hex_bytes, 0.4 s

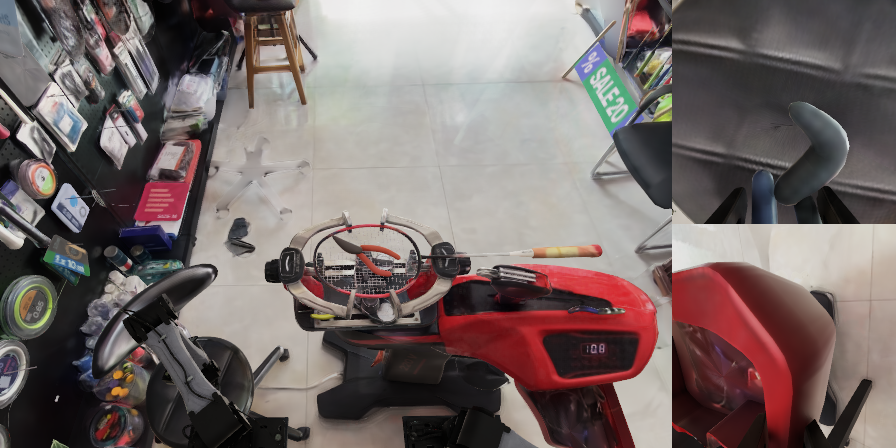R 643 1175 -23, 15 78 61, -9 62 -78, 22. L -434 1287 257, -37 93 1, 10 3 99, 45. Camera 1902, -2 83 55, 100 2 0

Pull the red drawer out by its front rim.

8058037FE8127D87F1FFF7FF7FA802800800800FFF
